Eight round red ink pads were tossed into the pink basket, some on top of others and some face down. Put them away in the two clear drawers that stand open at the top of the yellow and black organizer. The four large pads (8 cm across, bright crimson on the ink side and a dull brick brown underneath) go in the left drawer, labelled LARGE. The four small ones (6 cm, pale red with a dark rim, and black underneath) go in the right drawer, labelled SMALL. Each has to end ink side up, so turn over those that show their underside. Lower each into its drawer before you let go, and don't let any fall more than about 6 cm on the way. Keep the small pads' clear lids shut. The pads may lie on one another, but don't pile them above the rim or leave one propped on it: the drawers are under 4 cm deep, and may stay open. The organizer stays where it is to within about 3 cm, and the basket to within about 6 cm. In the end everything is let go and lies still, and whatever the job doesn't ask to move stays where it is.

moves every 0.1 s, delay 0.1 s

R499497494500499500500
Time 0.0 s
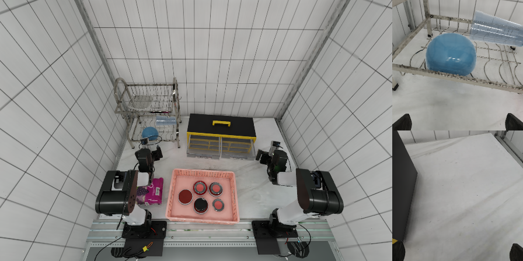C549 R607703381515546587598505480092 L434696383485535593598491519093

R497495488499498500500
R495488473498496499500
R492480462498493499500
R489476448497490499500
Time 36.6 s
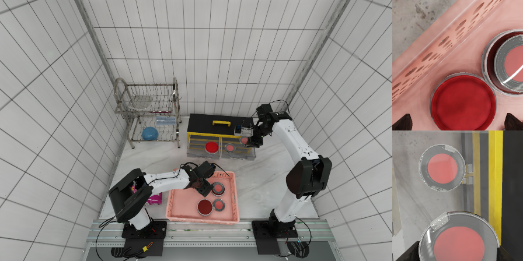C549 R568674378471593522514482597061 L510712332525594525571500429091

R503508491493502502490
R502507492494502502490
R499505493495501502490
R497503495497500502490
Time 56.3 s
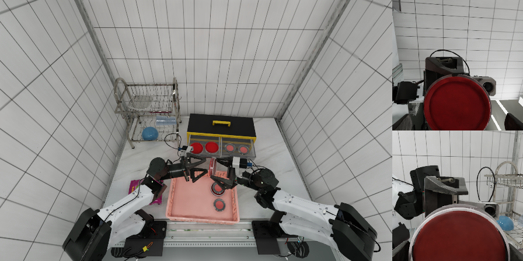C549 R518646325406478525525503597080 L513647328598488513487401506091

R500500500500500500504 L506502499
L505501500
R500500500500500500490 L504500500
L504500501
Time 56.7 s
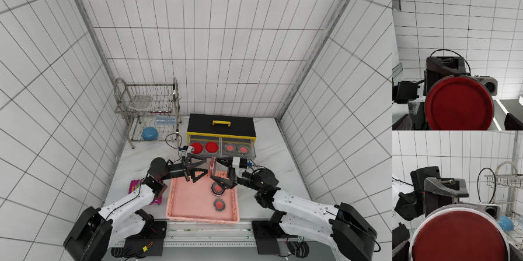C549 R518646325406478525525502597080 L514647328599488512487401506091

R500500500500500500504 L504500501
L503500502
R500500500500500500490 L502500502
L501498502
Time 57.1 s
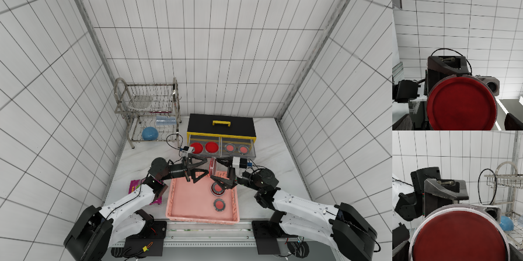C549 R518646325406478525525502597080 L514648328599489512488401507091

R500500500500500500504 L501497502
L501497501
R500500500500500500490 L501497501
L500497500
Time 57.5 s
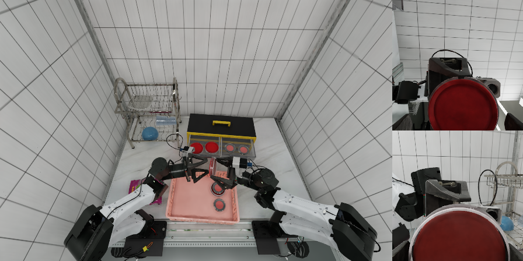C549 R518646325406478525525502597080 L515648328599489513488401507091

R500500500500500500504 L500497501
hold
R500500500500500500490
hold
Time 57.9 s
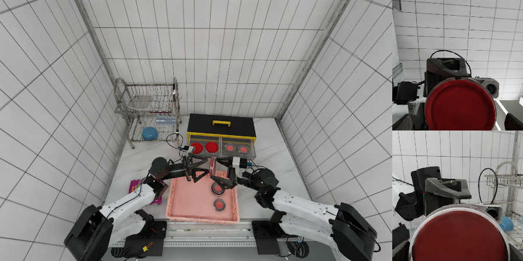C549 R518646325406478525525502597080 L515647328599488512488401506091

R500500500500500500504 L501500499
L501499499
R500500500500500500490 L501498499
L502498499
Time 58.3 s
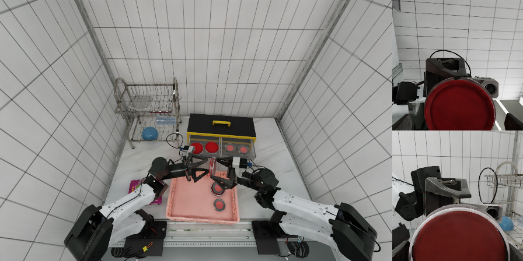C549 R518646325406478525525502597080 L515647328599488512487401506091

R500500500500500500504
hold
R500500500500500500490
hold
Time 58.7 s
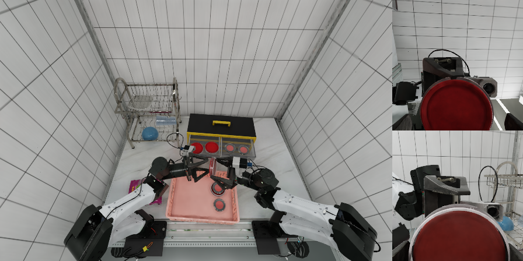C549 R518646325406478525525502597080 L515646328599488512487401505091

R500500500500500500504 L502501499
L504501498
R500500500500500500490 L508500497
L511500497
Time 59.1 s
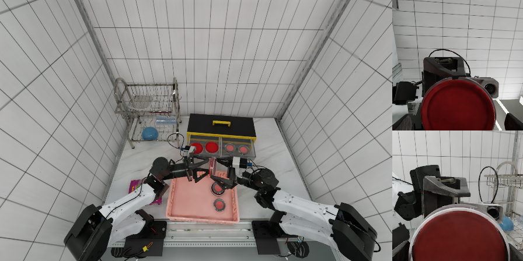C549 R518646325406478525525502597080 L516646327599488512487401506091

R500500500500500500504 L512500498499499501500
L513502499
R500501500500500500490 L510502501
L507503502
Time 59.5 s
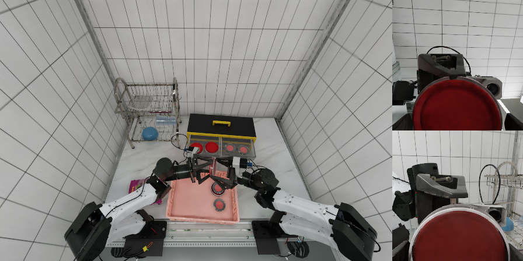C549 R518646325406478525525502597080 L521645325599488511488401506091

R500501500500500500504 L503503503
L501503503
R500501500500500500490 L501502502499499501482
L501502501499499501482
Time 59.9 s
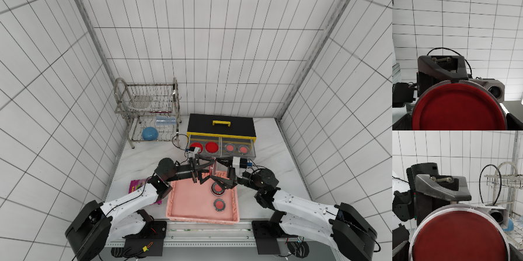C549 R518646325406477525525502597080 L521646325599489512488401506084

R500502500500500499504 L501501501500500501490
R500502500 L500501501500499501492
R499502500500500499490 L500501501500500500492
R499502500 L500501501500500500492
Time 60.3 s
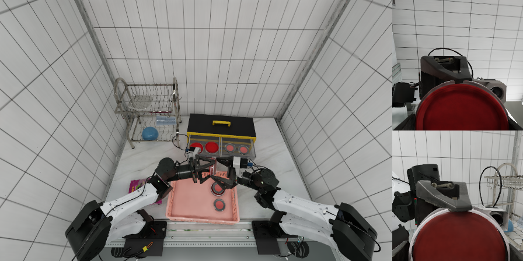C549 R518645325406477525525502597080 L521646325599489512488401506082

R499503500499500499504
R500503500
R500502501499500499490
R500502501
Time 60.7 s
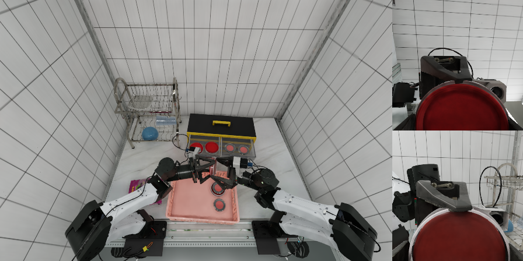C549 R518645325406477525525502597080 L521646325599489512488401506082

R499502500500500499504
R499502500
R499502500499500499490
R499502500
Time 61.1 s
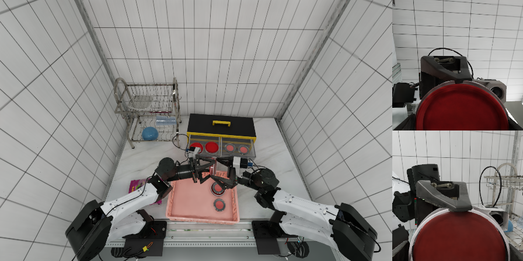C549 R518645325406477525525502597080 L521646326599489512488401506082

R499502500499500499504
R499502500
R499502500499499500490
R499502500
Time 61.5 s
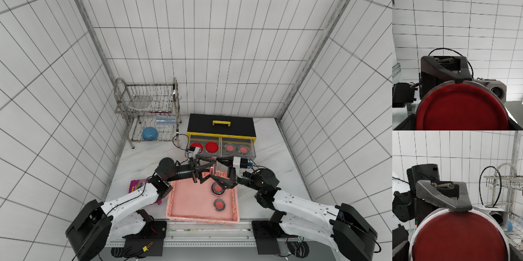C549 R518645325406477525525502597080 L522646326599489512488401506082

R499502500499499500504
R499502500499500500514
R499502501499500500512
R499501500500500500509
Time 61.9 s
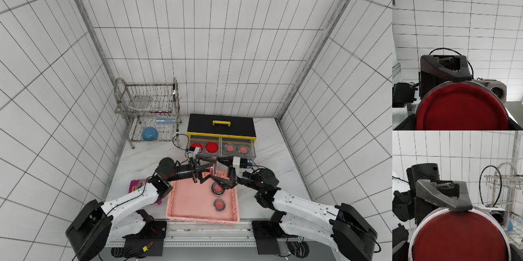C549 R518647326406479525525503597091 L522647326599490512489401507082

R501497499
R506495497 L496499500501499500490
R510495496 L493499502
R516502495498501498500 L491503508505496504490
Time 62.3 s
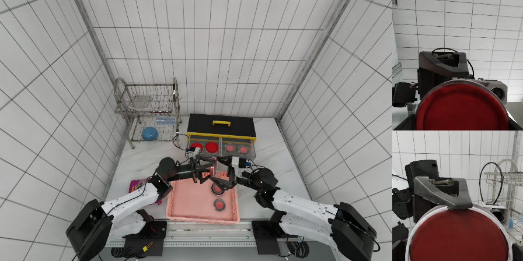C549 R518646325406478525525502597091 L522647326599490512489401507082

R519513495494502494500 L489506515510493508490
R520535497487505485500 L494512525517490518490
R517553499481506479500 L499514534524487525490
R511574503476508469485 L505515541530489534490
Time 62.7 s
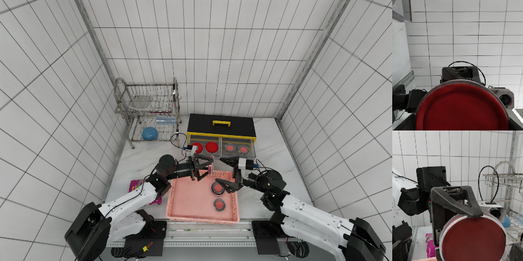C549 R523645322405482527526503596092 L520649331598499519499400498082

R507590507473511462485 L508524547533490542490
R507595509473511456492 L508535551533494550490
R509589507475511454500 L507541552532499554490
R512580507479508452500 L503543550530507555490
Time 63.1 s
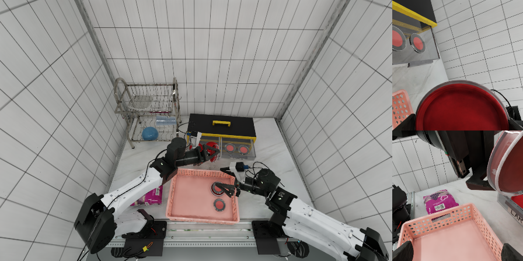C549 R525669324410527534539517591077 L525652349589531534542416466082

R514574506481506450500 L499543548527513556490
R517566508483502449500 L493541543524520555490
R518558507485499449500 L488539539521524554490
R520552506487496452500 L483539535516528552490
